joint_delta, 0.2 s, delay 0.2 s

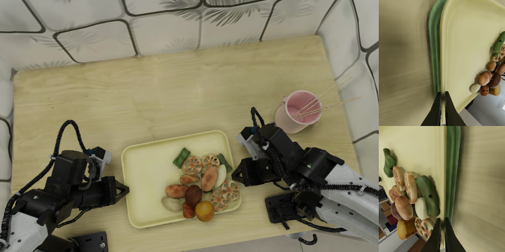R joints 35 50 20 -36 -27 42, 107 -153 39, 4 58 -82, -1 -82 -58, 7. L joints -29 60 22 -33 31 -33, 127 152 35, 1 -59 -80, -2 -80 59, 6. Camera 55 -13 792, 27 -5 -96, -19 -98 0

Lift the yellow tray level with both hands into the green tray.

R502498492508502508493 L503501501502501504494
